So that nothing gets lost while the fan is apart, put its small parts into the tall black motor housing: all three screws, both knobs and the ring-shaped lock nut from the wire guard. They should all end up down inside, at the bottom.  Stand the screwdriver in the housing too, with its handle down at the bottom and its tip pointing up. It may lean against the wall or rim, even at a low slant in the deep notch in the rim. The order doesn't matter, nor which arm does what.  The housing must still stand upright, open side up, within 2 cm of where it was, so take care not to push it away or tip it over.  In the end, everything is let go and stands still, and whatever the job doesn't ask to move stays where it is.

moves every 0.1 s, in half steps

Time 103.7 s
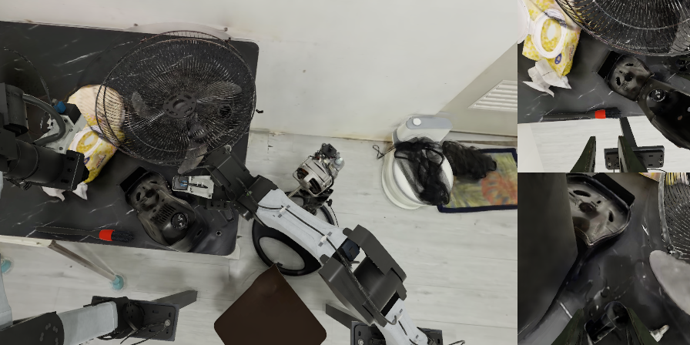C573 R457694302430570517507483598037 L410645296504598517598499481022

R508546501494506493500
R509548499494504493500
R509546499494504493500
R509546499494504493500
R509546499494504493500
R509546499494504493500
R508546501494504493500
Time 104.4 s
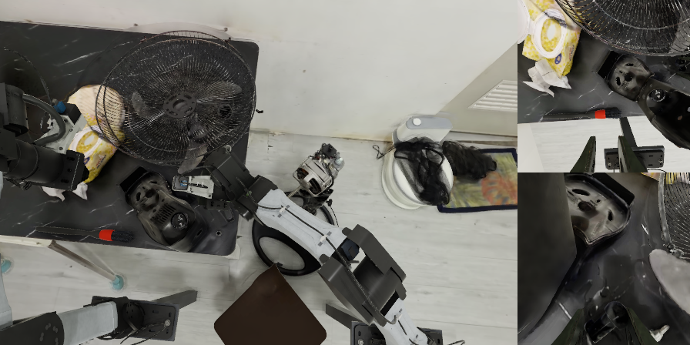C573 R457695302431570517508483598037 L410645296504598517598499481022

R508542501495504496500
R506530500497504497500
R504516501
R504514501
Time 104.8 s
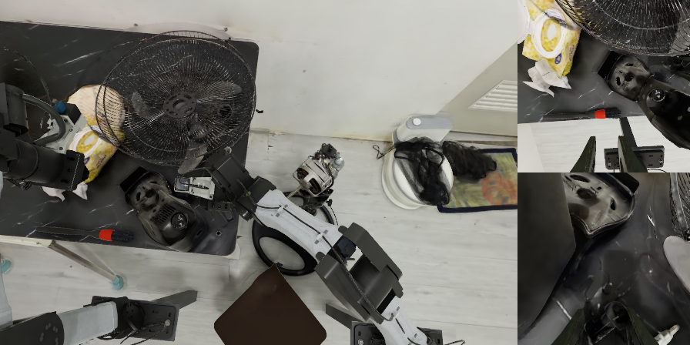C573 R457698302432572517508484598037 L410645296504598517598499481022

R504514501
R502514501
R502514501
R502514501
R502514501
R502514501
R503514499
R503514499
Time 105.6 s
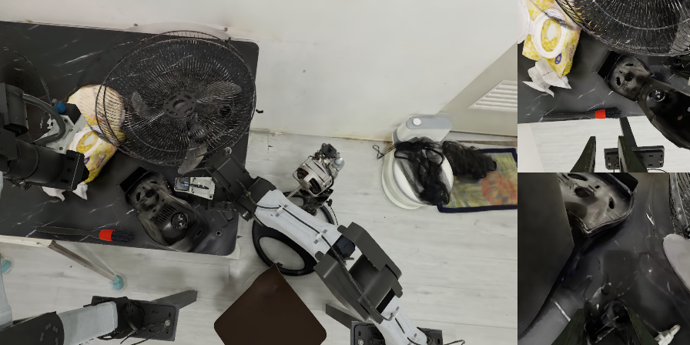C573 R458699302432572517509485598037 L410645296504598517598499481022

R503510499
R503506499
R503504499
R503504499
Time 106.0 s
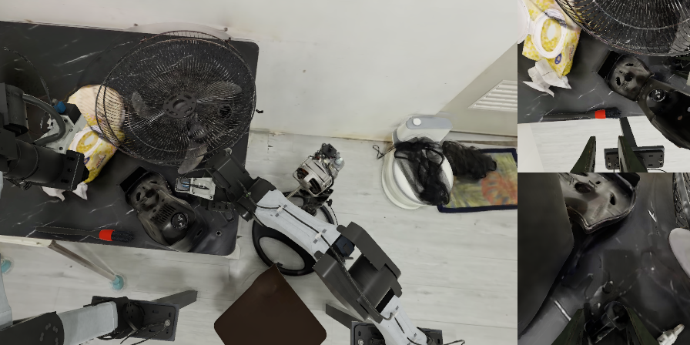C573 R458699302433572517509485598037 L410645296504598517598499481022

hold
hold
hold
hold
hold
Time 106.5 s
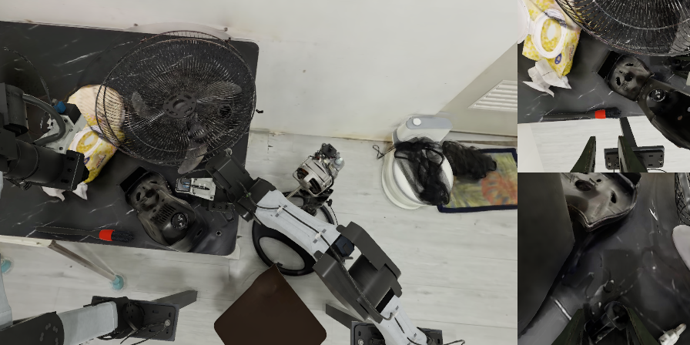C573 R458700301433572517509485598037 L410645296504598517598499481022

R499498502500500500514
R499498502500500500514
R499498502499500502508
hold
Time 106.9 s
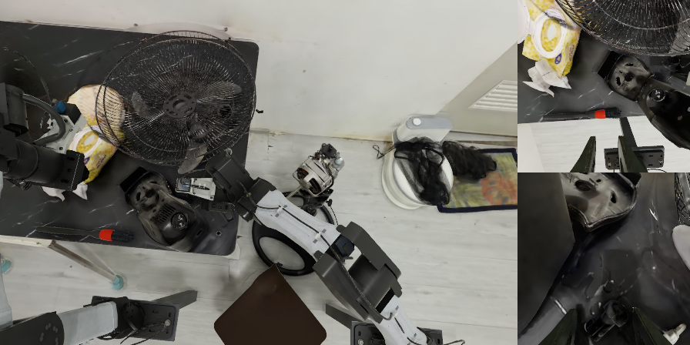C573 R458700302433572517509485598050 L410645296504598517598499481022

hold
hold
R504470495501496503500
R508440490502492505500
R509416488503490508500
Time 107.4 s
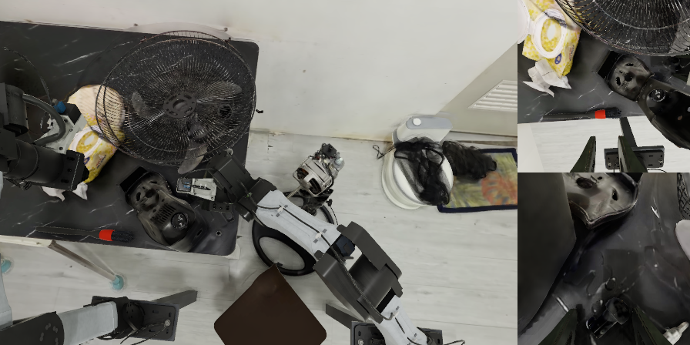C573 R459700301433573516509487599050 L410645296504598517598499481022

R520390488505492509500
R525368491509494510500
R523378492509494510500
R535386493506502507500
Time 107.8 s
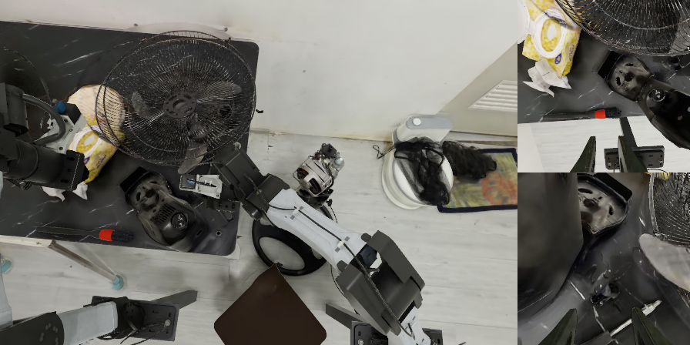C573 R463688300432572516509487599050 L410645296504598517598499481022

R550402488502510501500
R559408487499516497500
R563404488498522499500
R568404486498526499500
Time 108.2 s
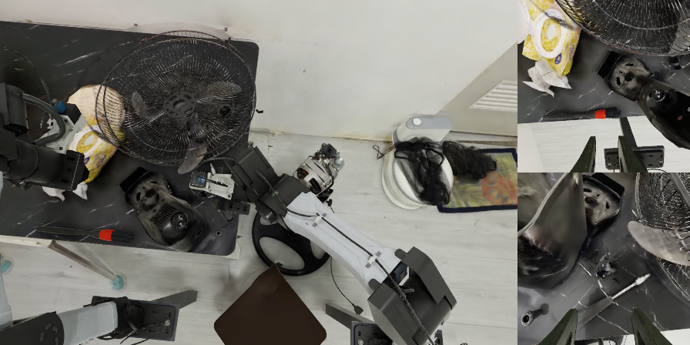C573 R473679296436575517516491598050 L410645296504598517598499481022

R571412483496528499500
R574418482494530498500
R577422481494532498500
R572428481494530498500
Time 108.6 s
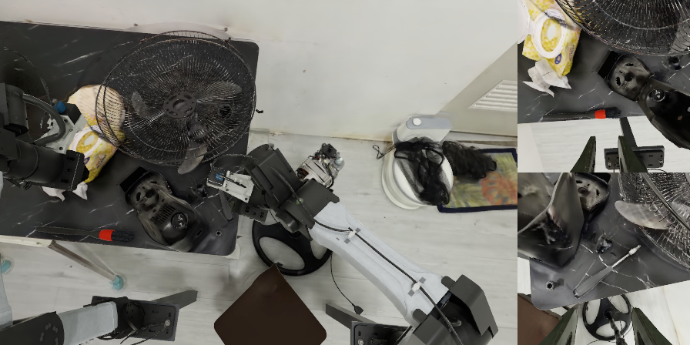C573 R484671293442579521529496596050 L410645296504598517598499481022

R572428481497532497500
R575430478497532497500
R575432478497532497500
R577430481496534499500
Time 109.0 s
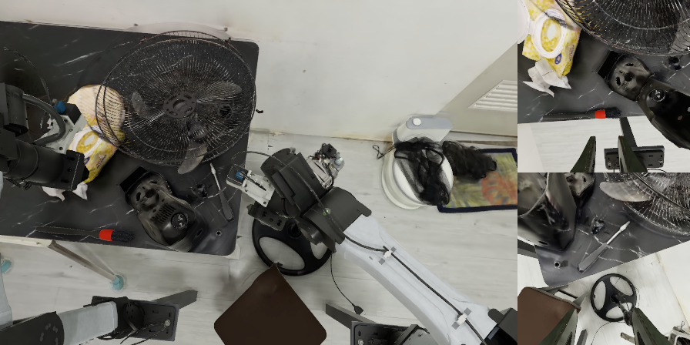C573 R496664289449582525543499590050 L410645296504598517598499481022

R577432479498534499500
R575436478499534497500
R570428481502530501500
R566418486506530502500
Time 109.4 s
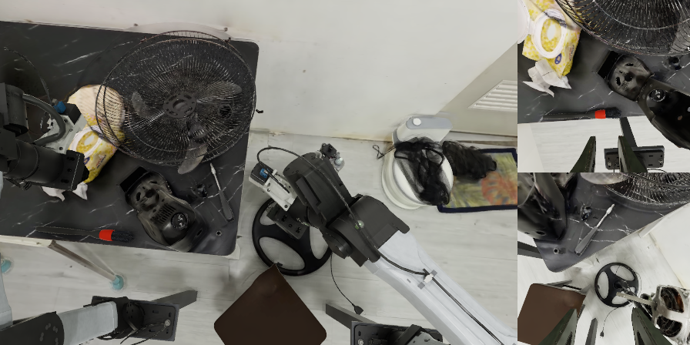C573 R507656285456585529557502582050 L410645296504598517598499481022

R566410490509528506500
R550418494510522506500
R552414495510518506500
R556408490511516504500
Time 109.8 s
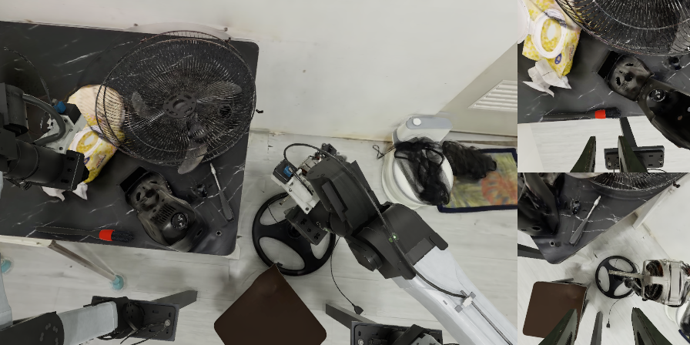C573 R516650282460586532566503575050 L410645296504598517598499481022

R550410494515514506500
R538408491516506509500
R533418483513498510500
R529462492506500502500
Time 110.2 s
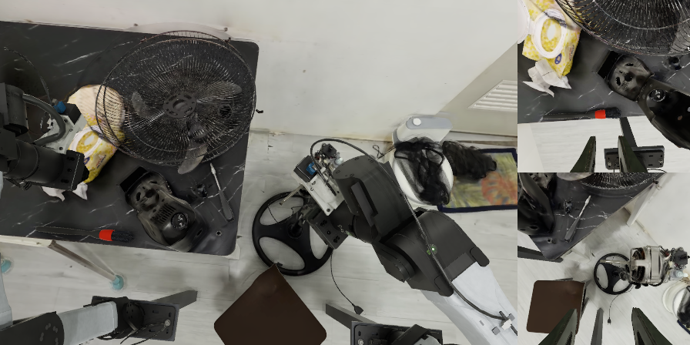C573 R523644281462585535570502572050 L410645296504598517598499481022

R521500502500502496500
R510506502 L513486484501496503500
R507504499 L526474467501492507500
R508500497 L552478462502502512500
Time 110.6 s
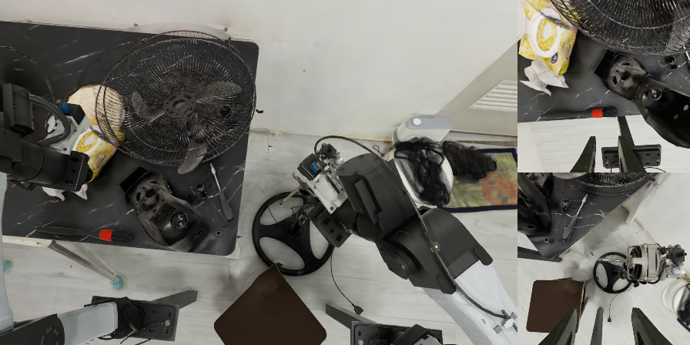C573 R524644281462586535571502571050 L414644294503599517598500481022

R508498497 L566484464501510513500
R508498497 L554498472497510512500
R508498497 L551520481493510512500
R508498497 L554534489490514515500
